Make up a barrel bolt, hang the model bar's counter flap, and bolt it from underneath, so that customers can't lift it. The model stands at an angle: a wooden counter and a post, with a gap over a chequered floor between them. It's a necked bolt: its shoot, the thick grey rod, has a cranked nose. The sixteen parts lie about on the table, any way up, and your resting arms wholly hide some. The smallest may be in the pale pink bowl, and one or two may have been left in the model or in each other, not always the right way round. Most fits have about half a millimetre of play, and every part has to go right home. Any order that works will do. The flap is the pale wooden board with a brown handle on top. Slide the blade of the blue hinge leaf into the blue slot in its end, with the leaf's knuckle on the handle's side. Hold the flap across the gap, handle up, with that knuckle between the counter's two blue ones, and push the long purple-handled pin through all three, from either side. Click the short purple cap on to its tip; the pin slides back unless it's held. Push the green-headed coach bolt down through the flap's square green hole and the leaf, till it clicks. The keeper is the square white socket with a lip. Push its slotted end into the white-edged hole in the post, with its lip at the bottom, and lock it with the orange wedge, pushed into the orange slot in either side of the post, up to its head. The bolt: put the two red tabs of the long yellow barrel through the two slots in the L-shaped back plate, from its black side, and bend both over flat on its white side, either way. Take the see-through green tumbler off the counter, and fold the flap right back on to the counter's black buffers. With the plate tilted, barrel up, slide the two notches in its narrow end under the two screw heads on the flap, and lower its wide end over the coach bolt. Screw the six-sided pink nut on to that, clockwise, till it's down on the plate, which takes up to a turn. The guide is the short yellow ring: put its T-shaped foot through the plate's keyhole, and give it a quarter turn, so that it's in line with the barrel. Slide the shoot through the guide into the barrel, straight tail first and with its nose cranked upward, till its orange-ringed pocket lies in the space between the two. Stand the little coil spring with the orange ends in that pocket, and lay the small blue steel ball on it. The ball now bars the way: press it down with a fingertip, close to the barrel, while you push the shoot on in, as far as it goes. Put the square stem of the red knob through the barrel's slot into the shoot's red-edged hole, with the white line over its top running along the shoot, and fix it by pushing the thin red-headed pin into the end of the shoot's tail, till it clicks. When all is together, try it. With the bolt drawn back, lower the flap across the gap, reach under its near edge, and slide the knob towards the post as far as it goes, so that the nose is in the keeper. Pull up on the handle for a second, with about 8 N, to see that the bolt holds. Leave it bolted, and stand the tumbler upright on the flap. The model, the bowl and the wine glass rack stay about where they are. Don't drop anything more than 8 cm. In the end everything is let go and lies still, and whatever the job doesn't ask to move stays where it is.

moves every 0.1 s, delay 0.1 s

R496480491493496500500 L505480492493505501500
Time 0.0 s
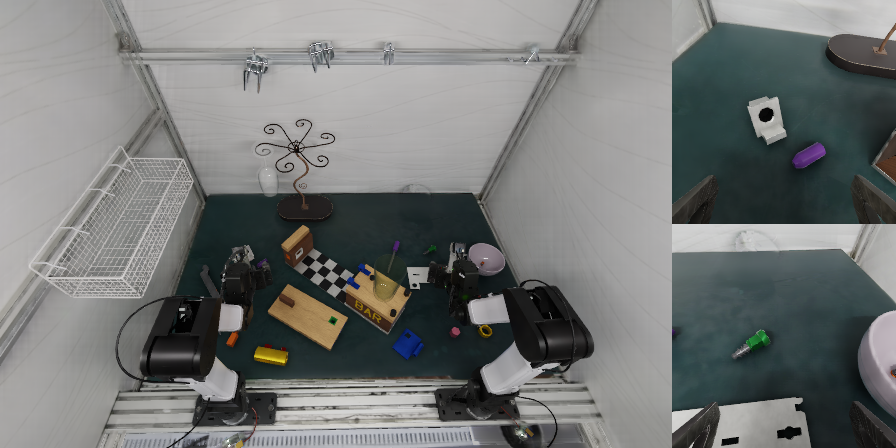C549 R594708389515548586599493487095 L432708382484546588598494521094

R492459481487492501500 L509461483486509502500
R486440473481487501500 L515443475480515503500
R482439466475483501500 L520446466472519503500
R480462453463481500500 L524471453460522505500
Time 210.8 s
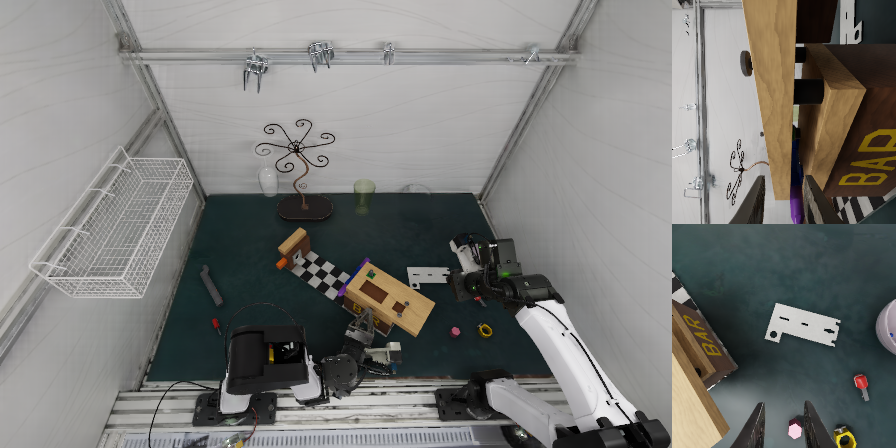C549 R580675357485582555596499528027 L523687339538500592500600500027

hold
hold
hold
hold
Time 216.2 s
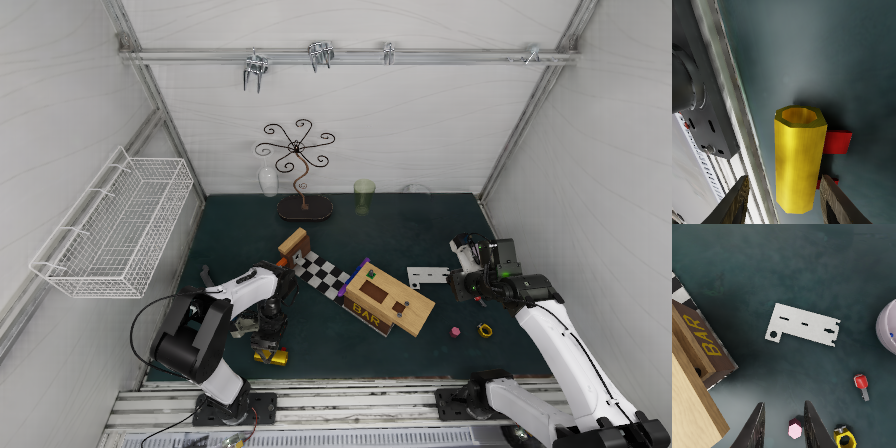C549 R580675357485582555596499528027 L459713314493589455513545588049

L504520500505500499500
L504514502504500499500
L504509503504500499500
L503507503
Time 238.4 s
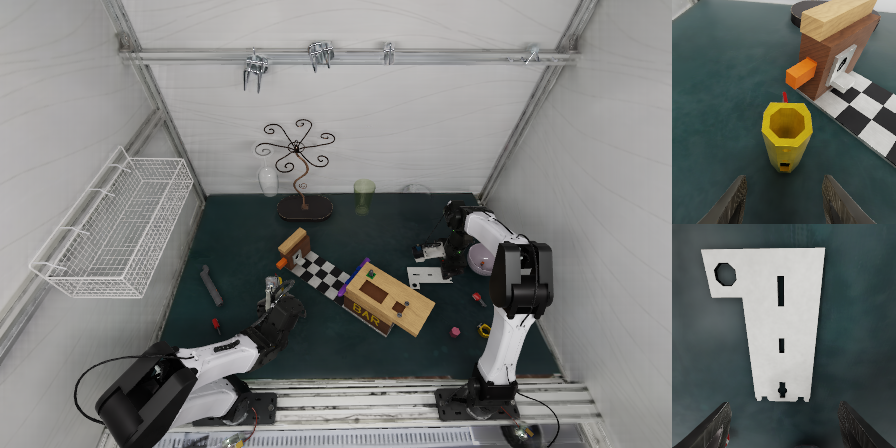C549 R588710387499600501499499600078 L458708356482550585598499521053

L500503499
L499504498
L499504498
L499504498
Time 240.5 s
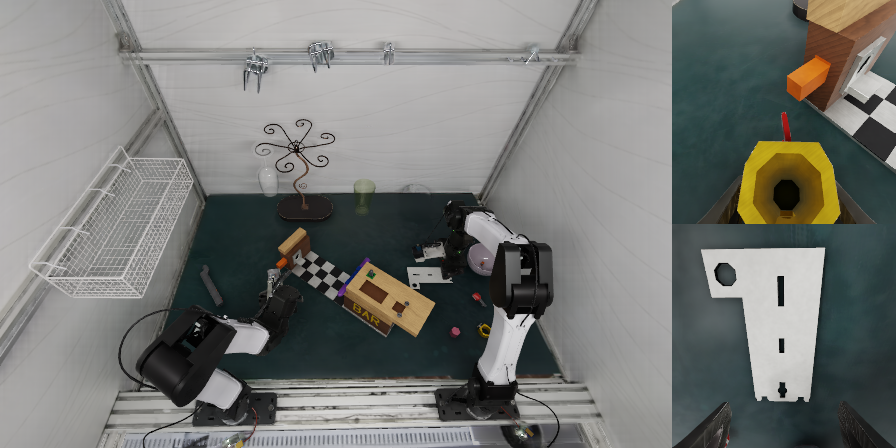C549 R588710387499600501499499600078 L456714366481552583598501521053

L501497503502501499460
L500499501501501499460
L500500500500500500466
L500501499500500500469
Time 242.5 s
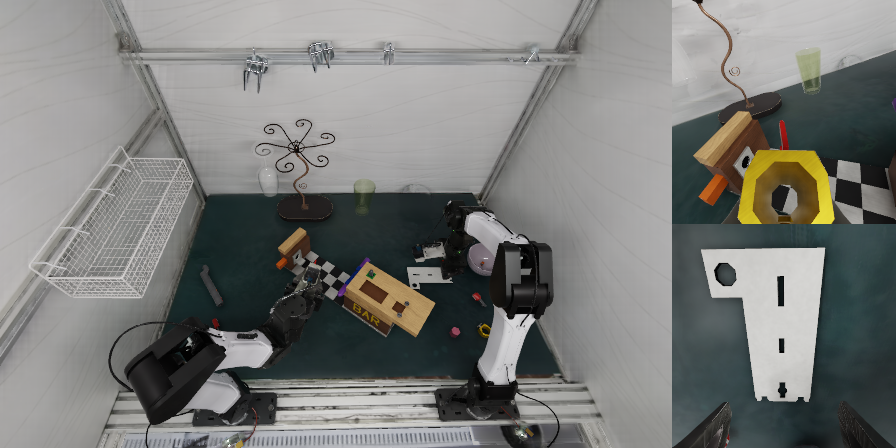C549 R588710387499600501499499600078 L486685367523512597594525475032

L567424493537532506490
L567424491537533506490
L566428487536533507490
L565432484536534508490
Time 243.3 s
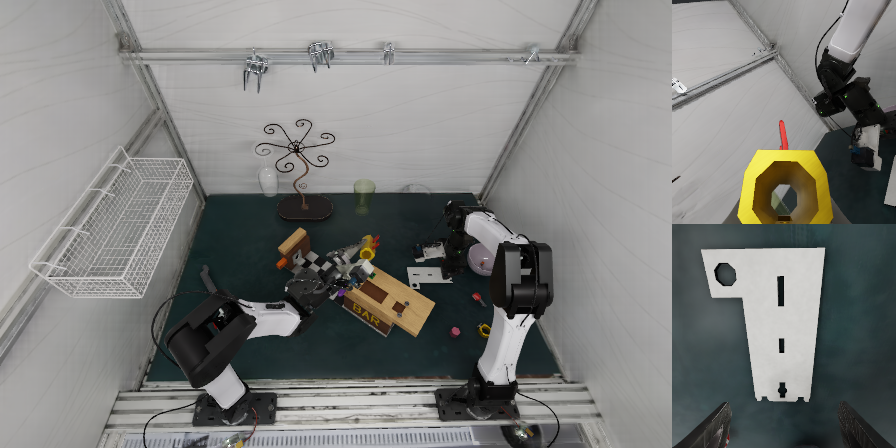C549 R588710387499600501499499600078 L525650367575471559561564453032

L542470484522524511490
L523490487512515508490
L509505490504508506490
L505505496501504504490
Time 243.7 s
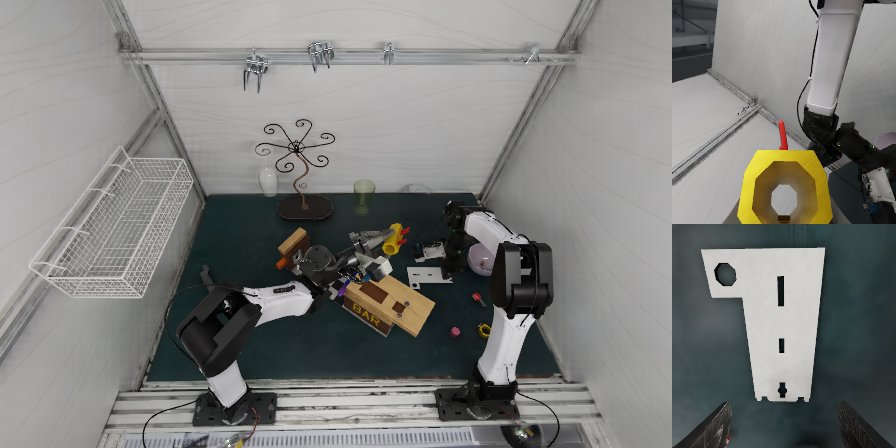C549 R588710387499600501499499600078 L538639363588467533545579458032

L502502499
hold
hold
L500497501
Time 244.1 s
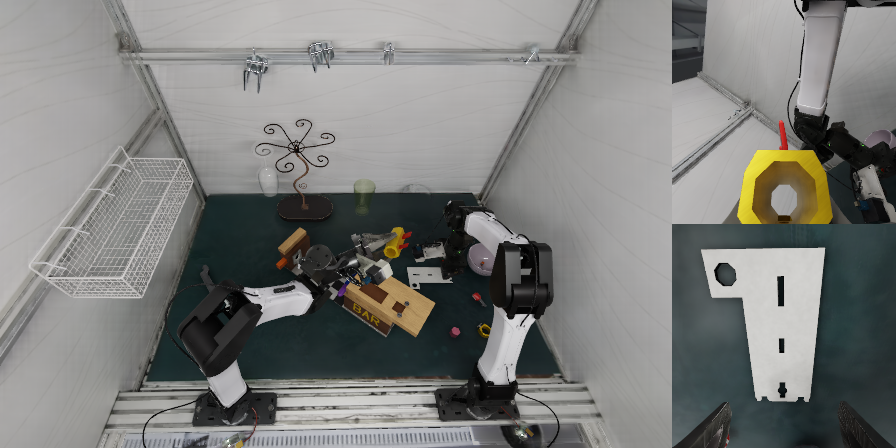C549 R588710387499600501499499600078 L539641362590470531541581457032

L500496500
L500495500
L500495500
L500496500
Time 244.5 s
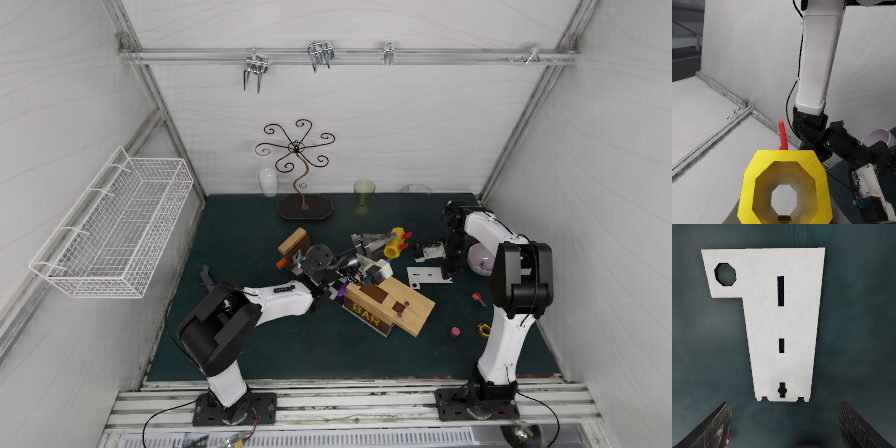C549 R588710387499600501499499600078 L539641363591471531541581457032

L500497500
L500498500
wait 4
R500508499500500500495
R500515498500500500495
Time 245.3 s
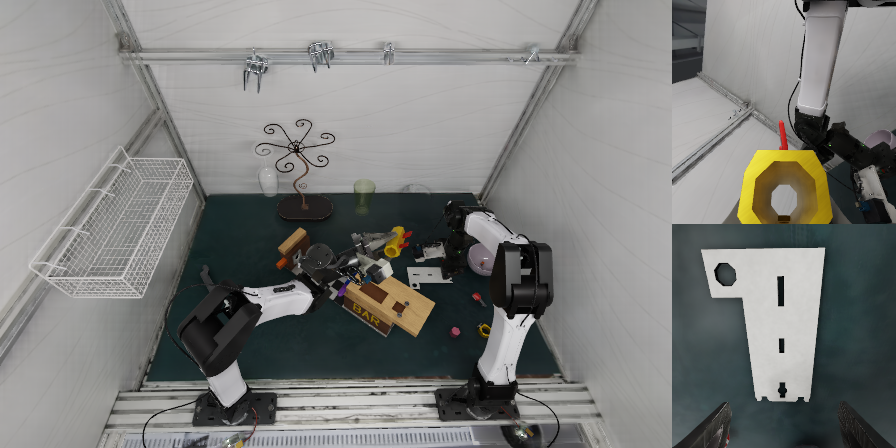C549 R588710387499600501499499600077 L539640363590470531541581457032

R499519498501500500494
R499516501502501500495
R499513505
R499511506
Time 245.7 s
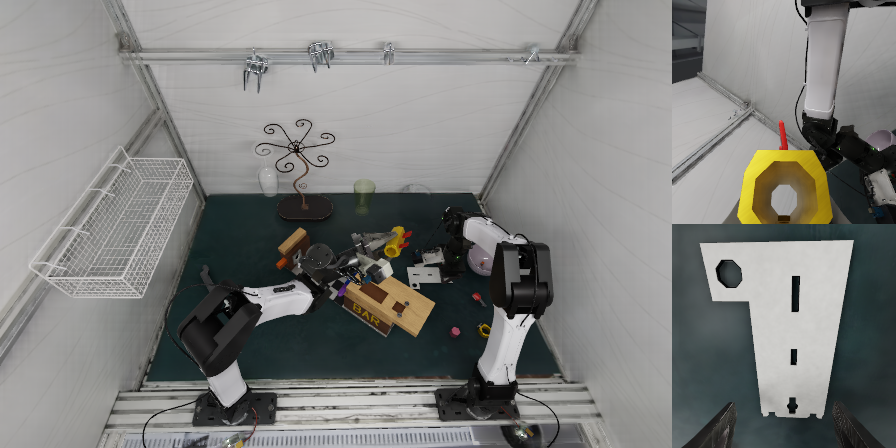C549 R588715385499600499499501600069 L539640363590470531541581457032

R499512505
R499512504
R499510504
R499509504
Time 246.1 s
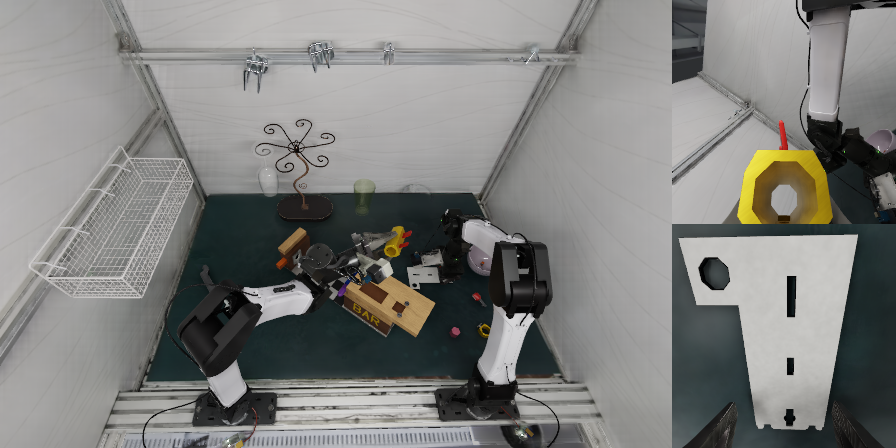C549 R588717385499600501499499600069 L539640363590470531541581458032

R499509503
R499508502
R499506502
R499504503
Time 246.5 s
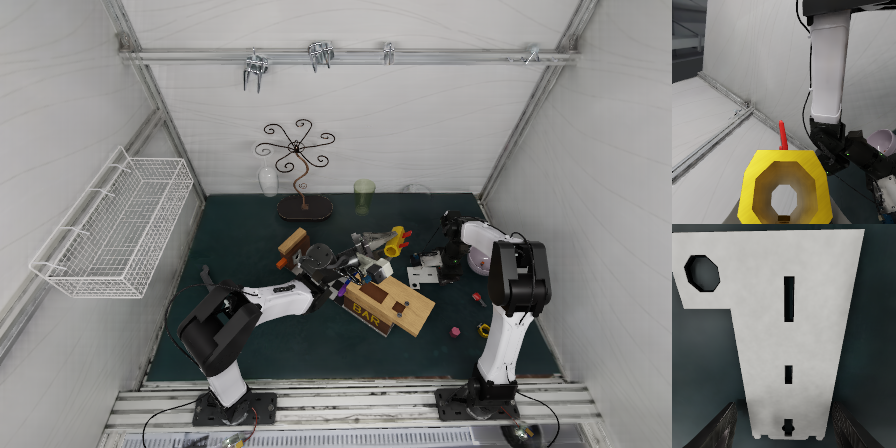C549 R588719385499600501499499600069 L539640363590470531541581458032

R499503503
R499503502
R499502502
R499502501
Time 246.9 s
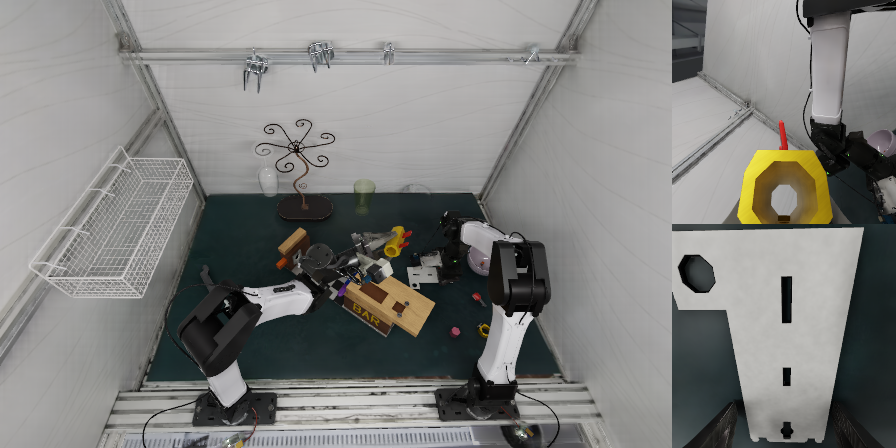C549 R588720386499600501499499600069 L539640363590470531541580457032

R499502501500500500495
R499502500500500500495
R499502499499500500494
R499501498499500500494
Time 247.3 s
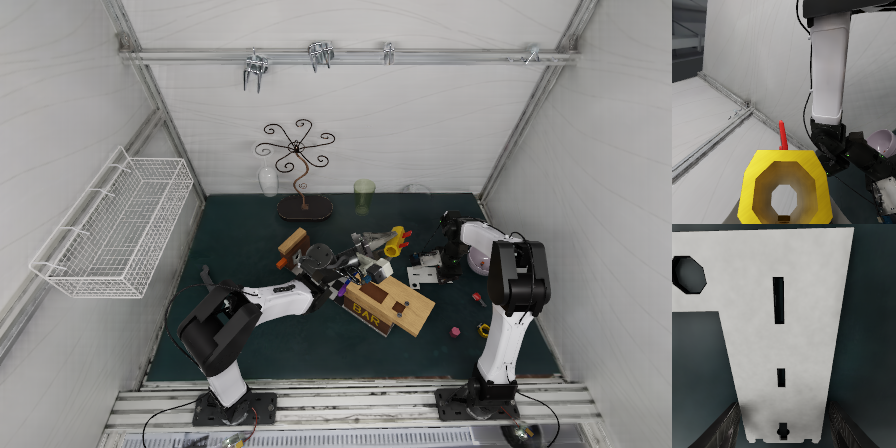C549 R588720386499600502500498600064 L539640363590470531541580457032

R500501498499499500494
R500501497498499500494
R500501498498499500495
R500501497498499500495
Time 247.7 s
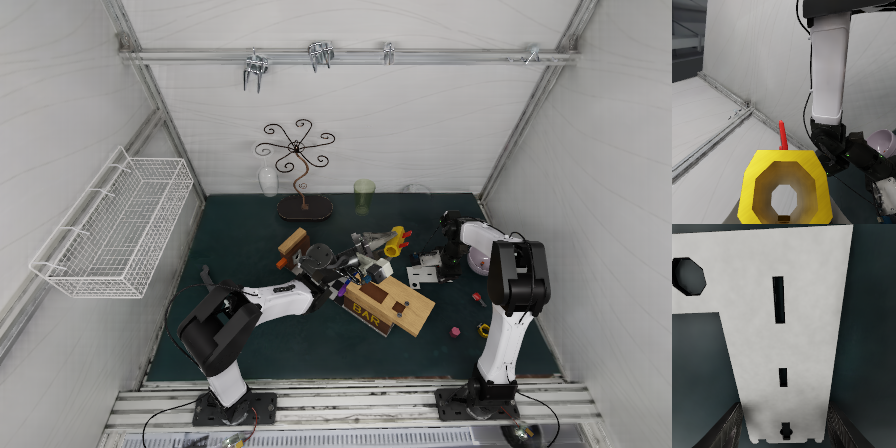C549 R588720387499600503500497600061 L539640363590470531541580457032

R500501497498499500507
R500501498
R500501498
R500501498
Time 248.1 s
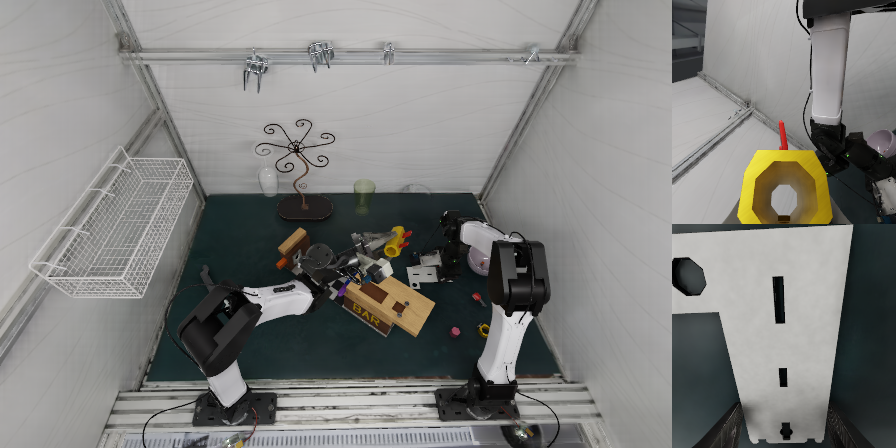C549 R588720387499600502500498600061 L539640363590470531541580457032

R500501498
R500501498
R500501498
R500501498
R500501498
R500501498
R500501498
R500501498
R500501498
R500501499500500500490
R500500500
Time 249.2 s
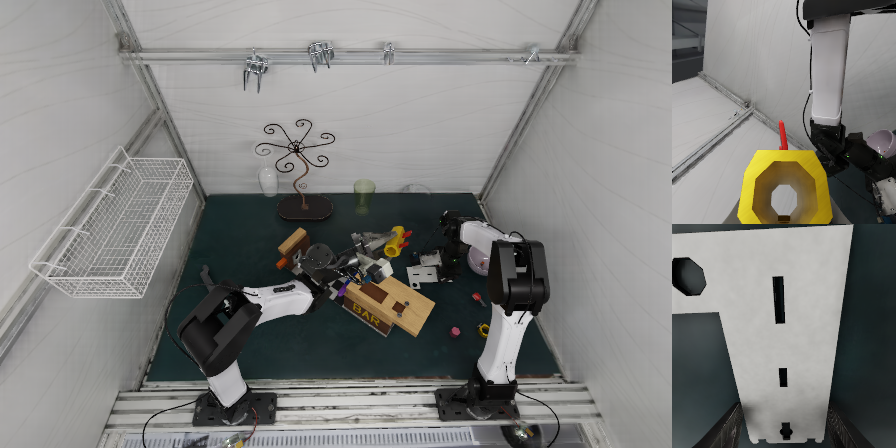C549 R588720387499600502499498600061 L539640363590470531541580458032

R500491500
R500481499
R500471499
R499461502502502501490
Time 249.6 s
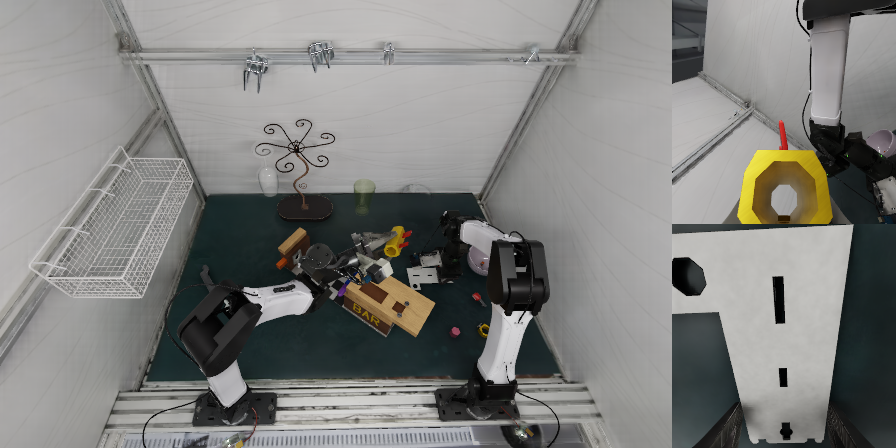C549 R588719383499600496499504600060 L539640363590470531541580458032

R495444507508509503490
R491431507511515505490
R485417501513525509490
R480407499515532512490
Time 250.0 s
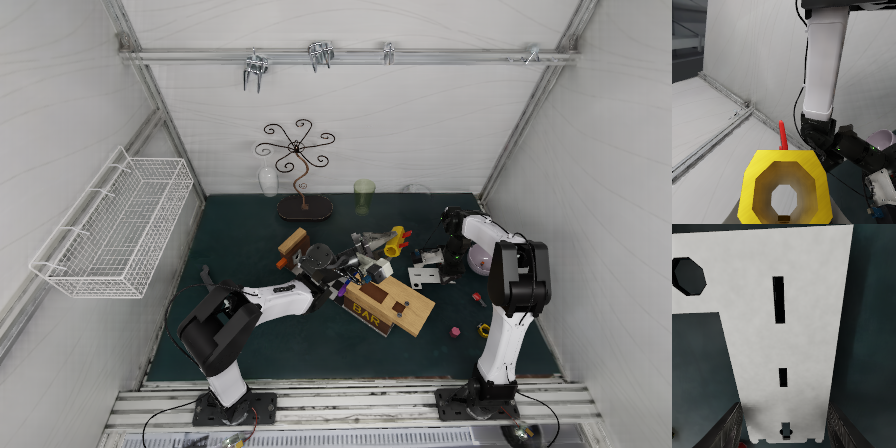C549 R587711381497600493504507600060 L539640363590470531541580458032

R476405495515538516490
R473408490513541518490
R471412487509543521490
R470413486507545523490
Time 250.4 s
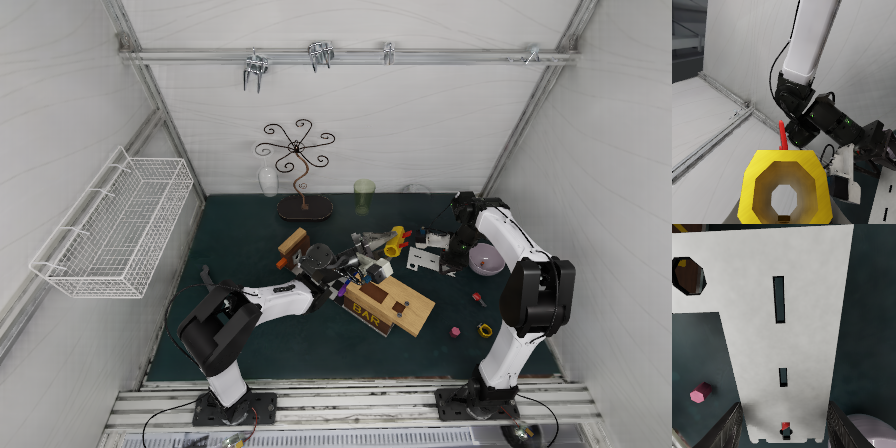C549 R580687377483599503539504592060 L539640363590470531541580458032

R469414485505546525490
R468414483503547527490
R466416481501546529490
R466417480499545530490
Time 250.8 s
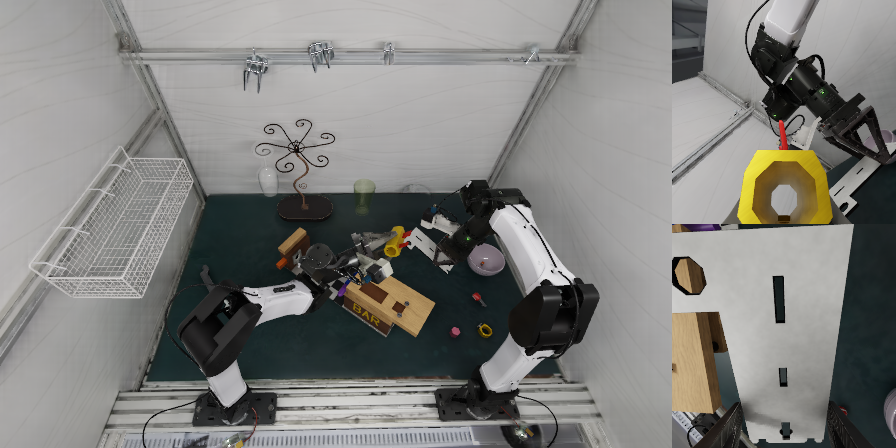C549 R573670371469595508568516571060 L539640363590470531541580458032

R466420479496544532490
R466422479493542533490
R465426478490540534490
R465428477489538534490
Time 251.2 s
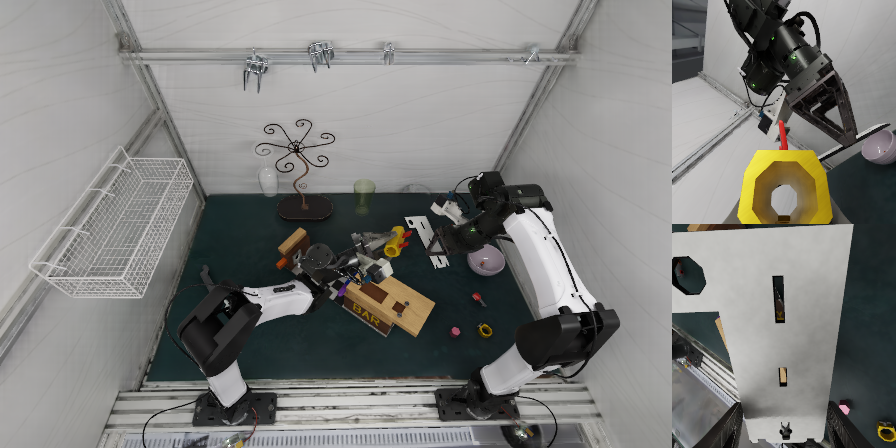C549 R563654363452587512584542535060 L539640363590470531541580458032

R465431476486536534490
R466432476485534534490
R466437476482532535490
R466442477481529535490
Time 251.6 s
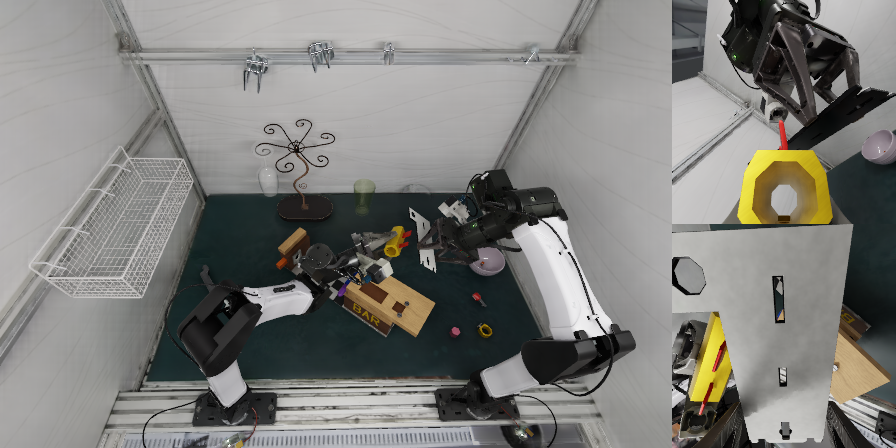C549 R554642354435576510575565492060 L539640363590470531541580458032

R467457481483524532490
R468469487486520528490
R478473497495514521490
R486470504503509515490
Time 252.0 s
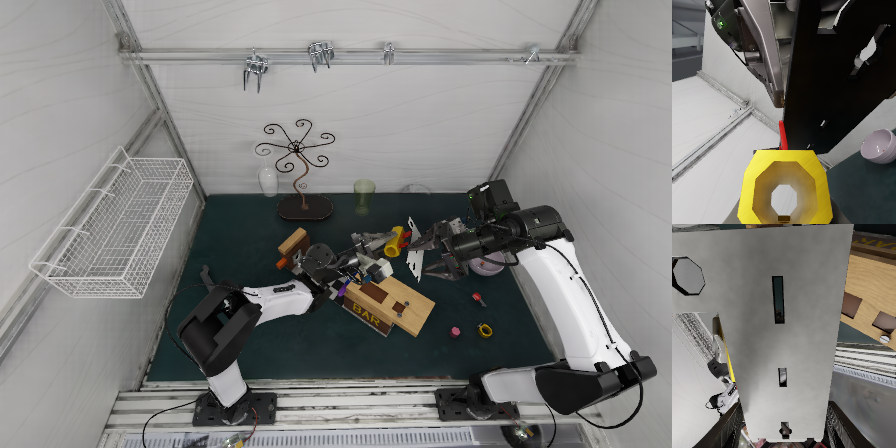C549 R545639346423564509555572457060 L539641363590471531541580457032

R490470504507504512490 L499498499
R492472504510502510490 L500498498
R493473503512500509490 L500499498
R494473503512500508490 L501499497
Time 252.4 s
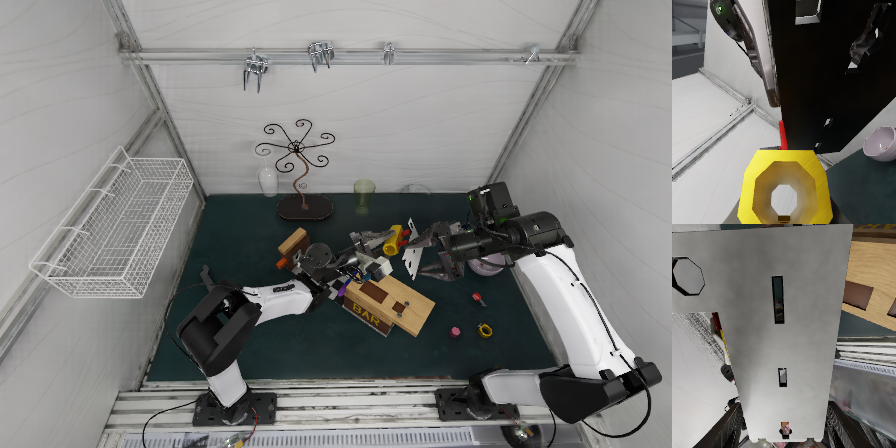C549 R543638346421561511548571449060 L538640364590470533542580458032

R495474502513499507490 L501500497
R496477504512499506490 L501502498
R498482506511500504490 L501503499
R500489508508501502490 L501503500
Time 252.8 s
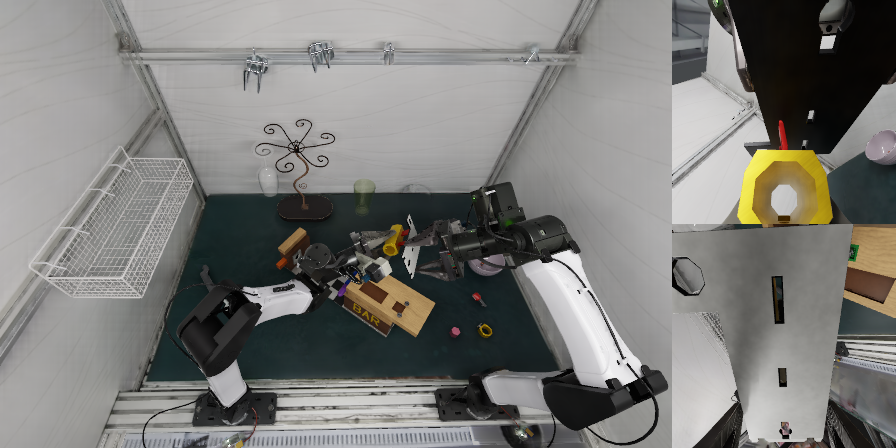C549 R542634345418555512545576453060 L538639363590469531542580458032

R501494508506502500490 L501503501
R502497505504502500490 L501503501
R502498503 L501503501
R503500502 L501503501
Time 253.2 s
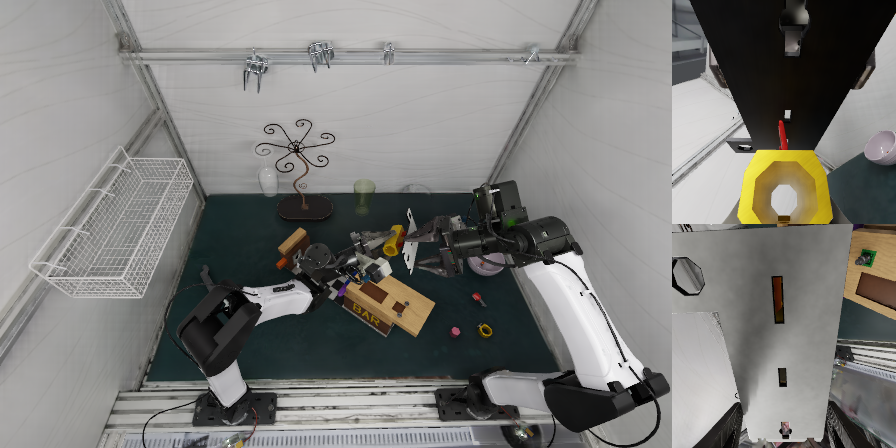C549 R541631346416553515543580458060 L538639363590469531542580458032

R503502502 L500502501
R502503502
R501503501
R501502501
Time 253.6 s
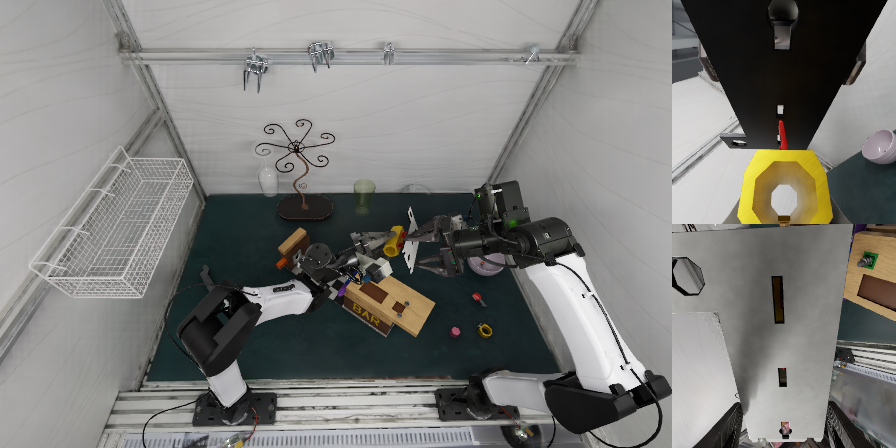C549 R541631346416553516543580458060 L538640363590470531541580457032

R501502501
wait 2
R498502501497500500490
R497501502495500501490
R497501502495500501490
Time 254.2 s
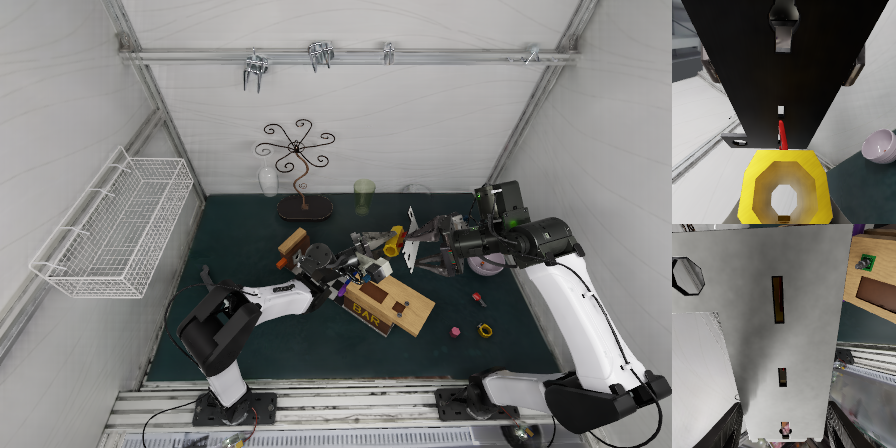C549 R541631346417553517543580458060 L538640363590470531541580457032

R498501503496500501490
R497501501497499501490
R496501500
R494502500
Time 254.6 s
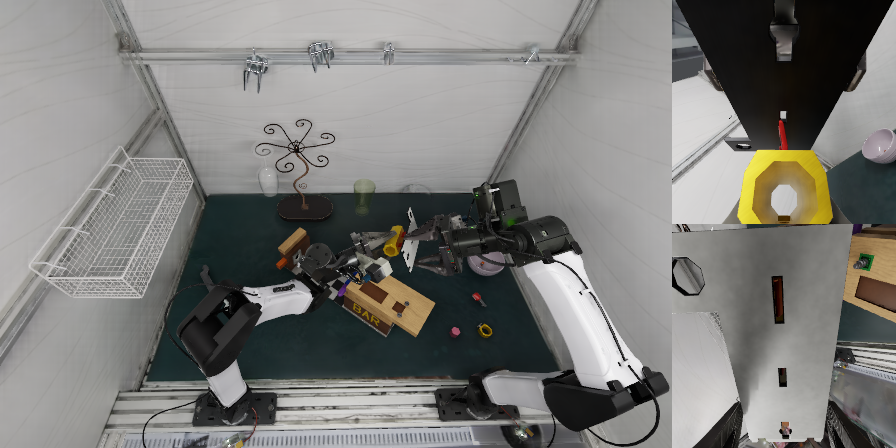C549 R541632347417553516542579456060 L538640363590470531542580457032

R494503501
R492504502
R492505502
R493506502
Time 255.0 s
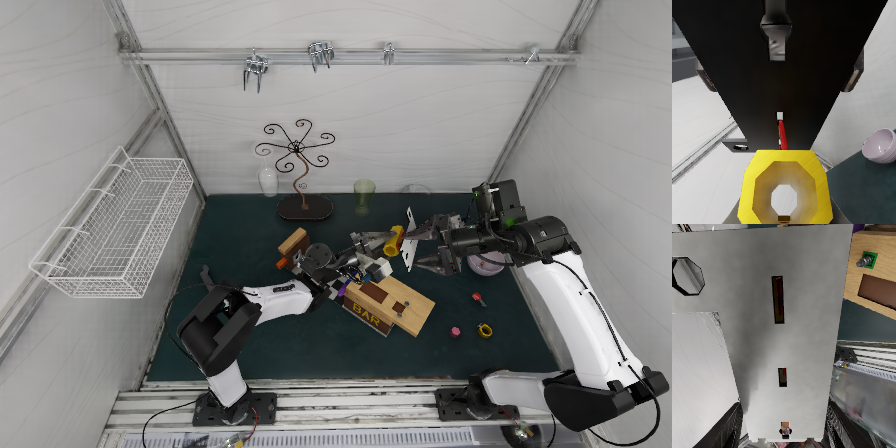C549 R540631347417553516542579455060 L538640363590470531542580458032

R495506502
R497506502
R497505501
R497505501
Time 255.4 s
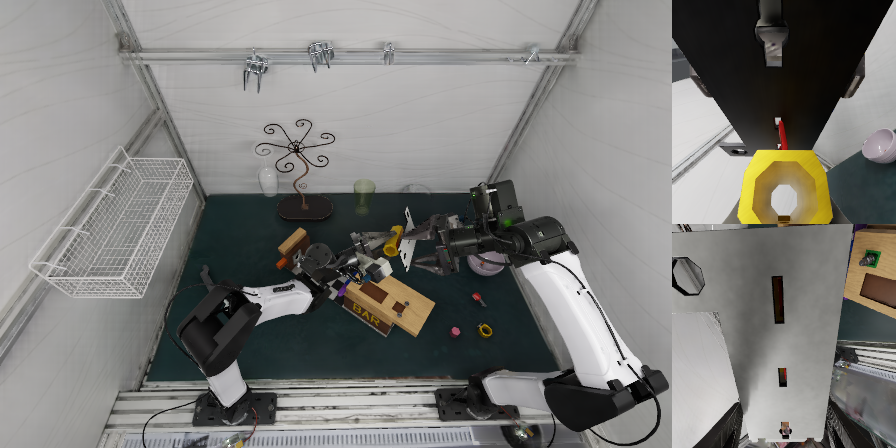C549 R539632347416553516541579455060 L538640363590470531542580458032

R497505501
R498505501
R498503501
R499503501
R499502500
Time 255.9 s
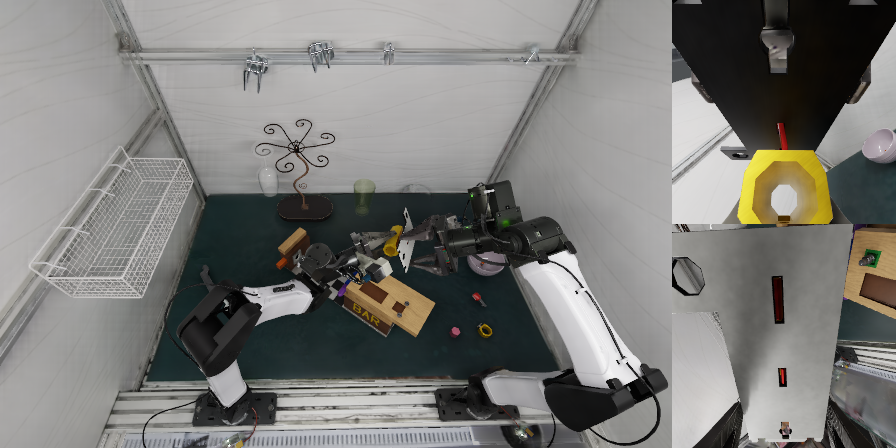C549 R539632348416553515542579455060 L538640363590470531542580458032

R499502500
R499502500
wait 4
R498502500
R495503501
R493504501
R493504502
R497502502
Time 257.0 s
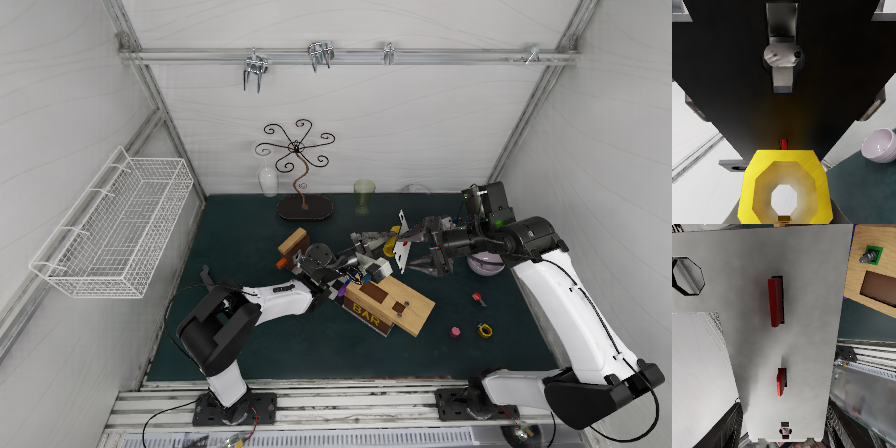C549 R537634348416553513543578454060 L538640363590470531541580457032

R498501502501501500490
R498502502
R497502501
R498501500
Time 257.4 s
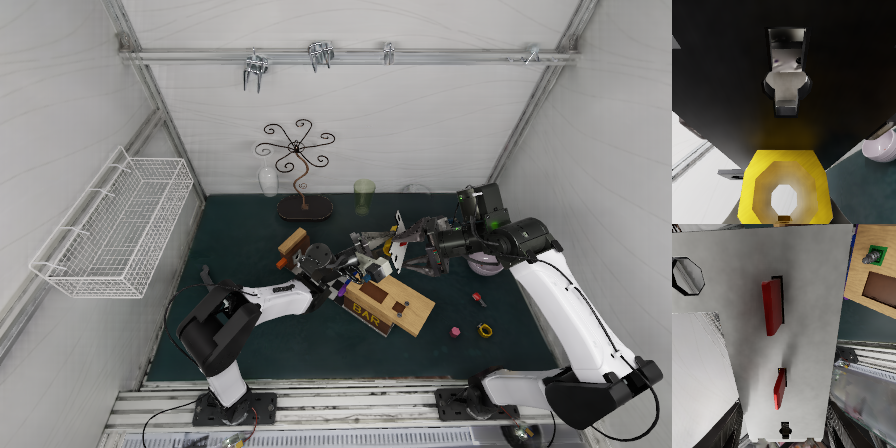C549 R535636348416553513543578455060 L538641364590470532542580457032

L501498498
R500500498 L502498497
R500499498 L502498498
R500500498 L501498498
R500500498 L501498498
R500500498 L501498499
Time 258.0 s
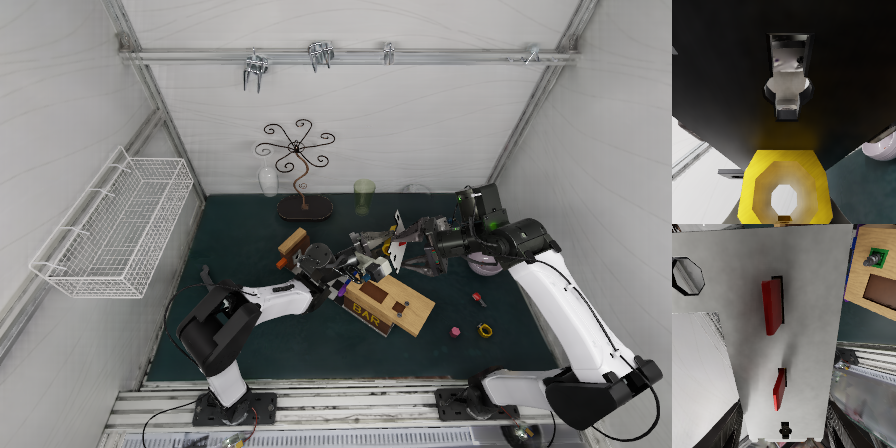C549 R535636349416553514542578455060 L538641364590471533542580457032

L501498499
L501498499
L501498499
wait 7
R500500500
R500500500500500500514
R500500500500500500510
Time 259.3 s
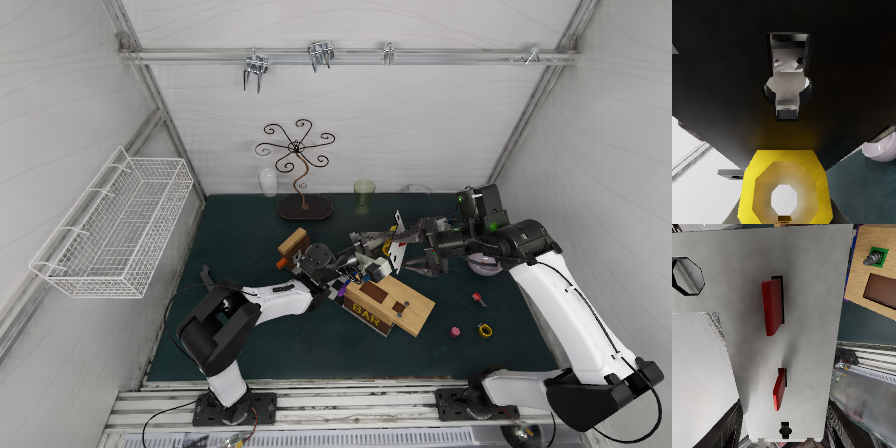C549 R535636348416553514542579455062 L538641364590470532542580457032

R500500500500500500506
R502498502 L496502505
R502498503 L495503508
R502498503 L496503507
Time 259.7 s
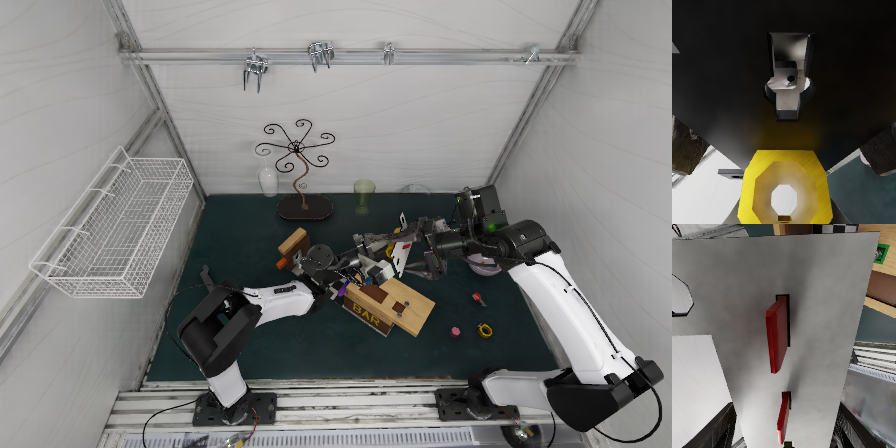C549 R534636348416553513543578455070 L540639361591469529541581457032

R502498502 L496503506
R501498501 L497503506
R501498501 L498503504
R512494502 L499503503
R522490503501501501500 L500503502
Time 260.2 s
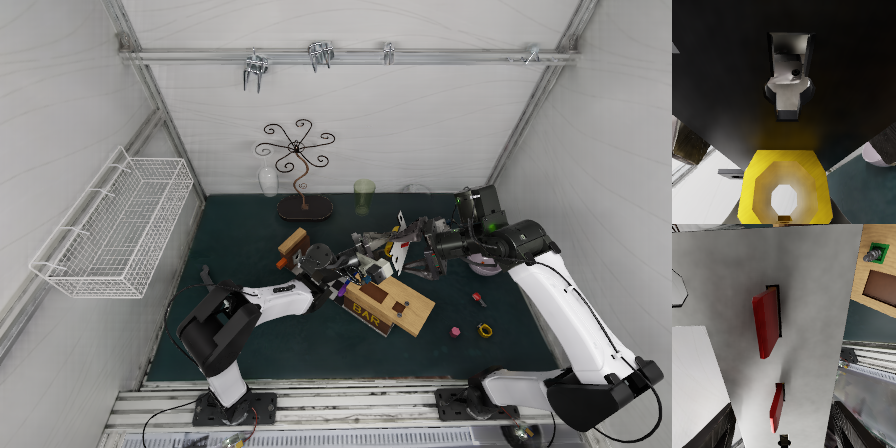C549 R535636348416553513543578454070 L539639362590469530541581458032

R528496513503501503500 L500503501
R525503516504499504500 L500503501
R519509516504498505500 L500503501
R513512515504496504460 L500503501
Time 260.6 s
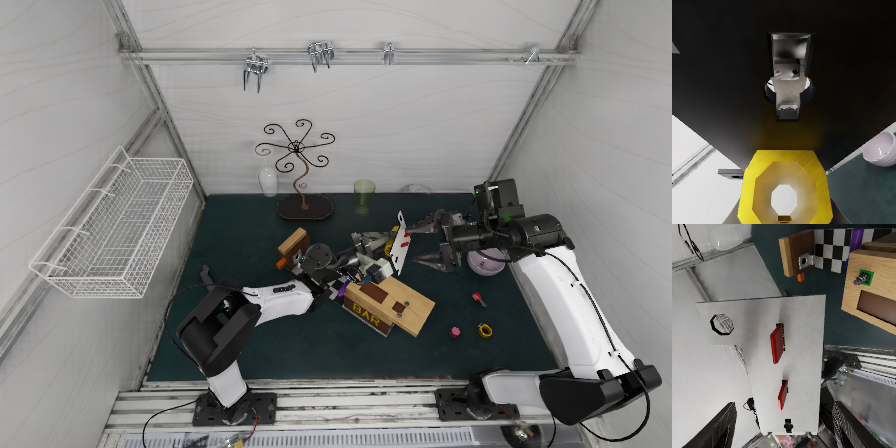C549 R544634354416551518538580453070 L539639362590469530542581458032

R509512512504496504460 L500503501
R506509512505496504460 L500503500
R505508510505497504469 L500503500
R504505510505498503479 L500503500
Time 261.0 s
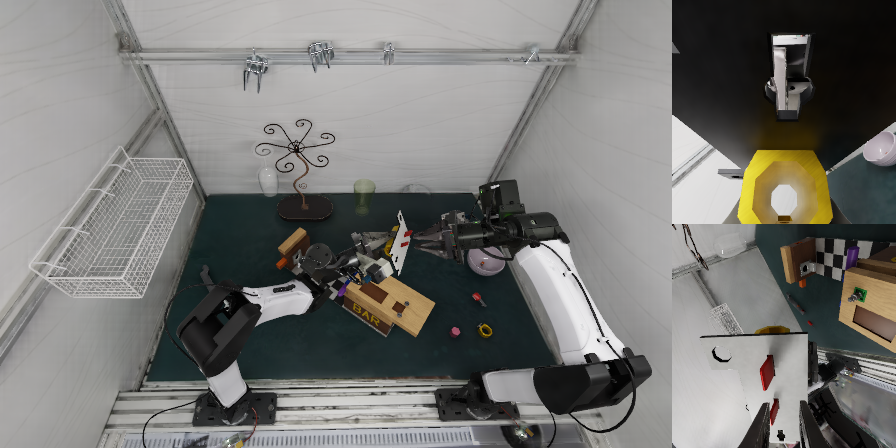C549 R547638358414547518535582454011 L539639363590469531542580458032

R504504509505498503500 L500503500
R503504509504498502500 L500503500
R504506508504498502500 L500503500
R503507508503498502500 L500502500
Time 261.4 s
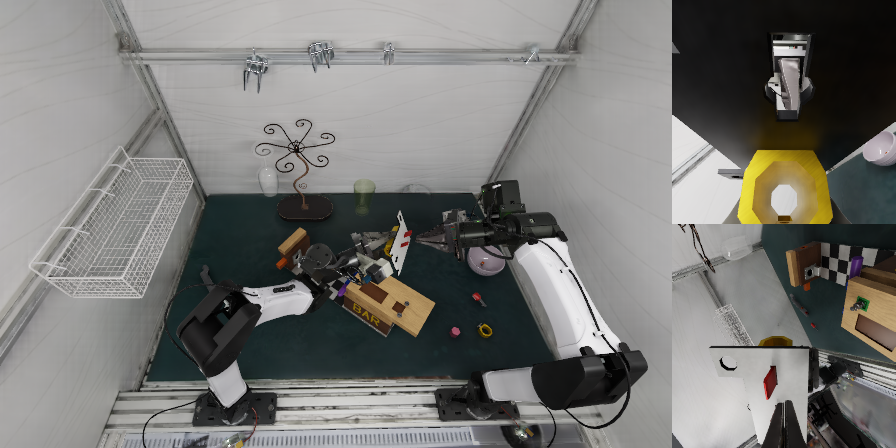C549 R549639361413545519533583456000 L539640363590469531542580458032

R503506506503499502500
R501504504503499501500
R500503502503498501500
hold
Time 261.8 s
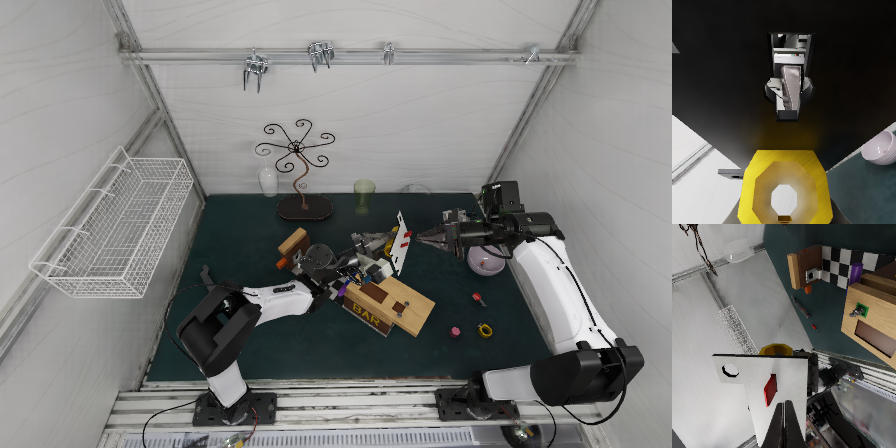C549 R550640362412543520532584457000 L539640363590470531541580457032

hold
R500502501
R500503501
R500502501
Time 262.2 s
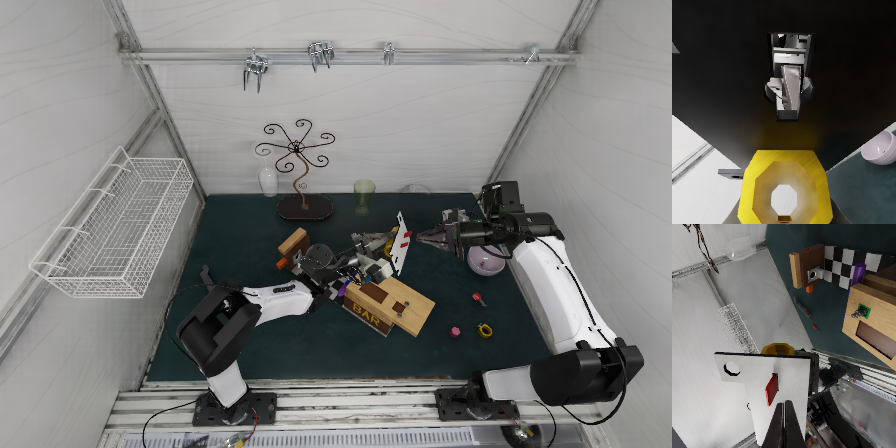C549 R550640362412542519532585458000 L539640363590470531541580457032

hold
hold
hold
hold
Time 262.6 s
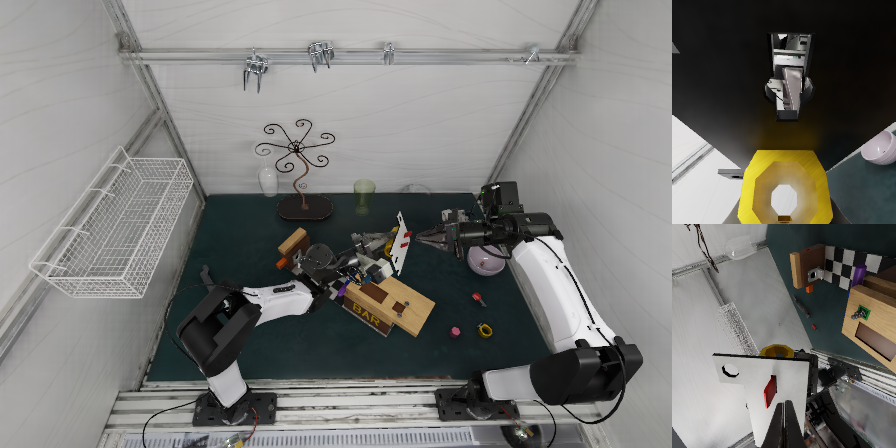C549 R550640363411542519532586459000 L539640363590470531541580457032

R496502499500502500500
R492503498501502501500
R489500499
R487492501
R489485504503502500500
